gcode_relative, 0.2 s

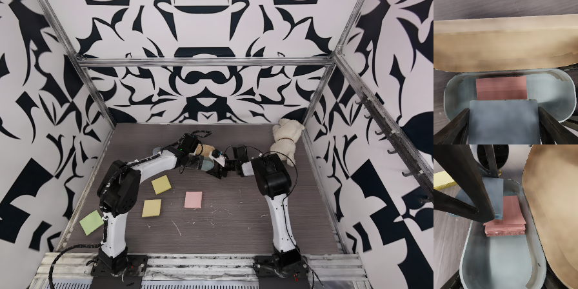R 449 -27 12, 21 90 -39, 97 -23 0, 74. L 447 60 60, 50 -12 -86, -24 -97 -1, 75. Camera -118 -66 901, 62 1 -78, 1 -100 0

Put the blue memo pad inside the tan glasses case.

T1 G91 G1 X0.0 Y0.0 Z0.0 A0.0 B0.0 C0.0 S33.2
T2 G91 G1 X7.9 Y-0.5 Z-3.9 A-0.1 B0.0 C0.1 S34.5
